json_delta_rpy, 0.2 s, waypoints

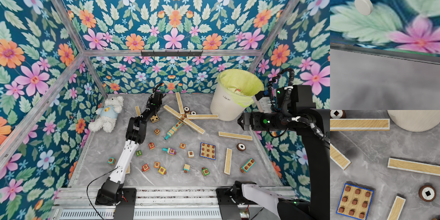R 241 -306 355, 54 1 -84, 1 -100 -1, 91. L 705 147 14, 87 16 -47, 17 -99 -1, 57. Camera -46 62 799, 62 0 -78, 0 -100 0

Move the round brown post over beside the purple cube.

{"right": {"position": {"x": 0.3, "y": 0.2, "z": 0.0}, "rotation": {"roll": 0.1, "pitch": -0.2, "yaw": 0.1}}, "left": {"position": {"x": 0.6, "y": 0.4, "z": 0.3}, "rotation": {"roll": 0.2, "pitch": -0.2, "yaw": 0.5}, "grip": 0.64}}
